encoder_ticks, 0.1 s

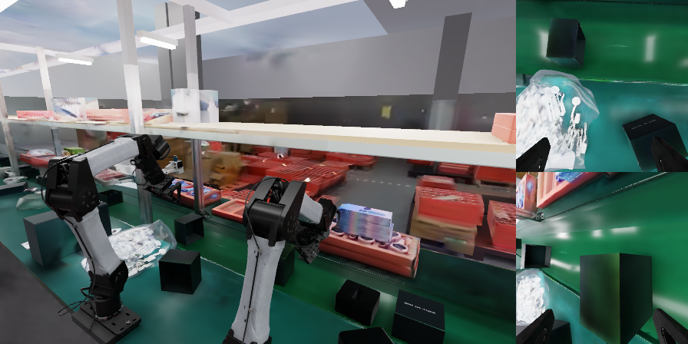R joints -2 110 78 -28 -42 15, 454 -129 127, 40 66 -64, 7 -72 -69, 95. L joints 16 75 85 -72 6 14, 290 296 274, 48 4 -88, 2 -100 -3, 95. Camera -316 -467 593, 83 51 -24, 53 -85 0
2028,3296,2933,1733,1571,2223,95,2227,2904,3018,1227,2111,2205,95

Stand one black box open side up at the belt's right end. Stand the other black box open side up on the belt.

2094,3304,3021,1596,1742,2188,95,2252,2910,2927,1418,2123,2246,95
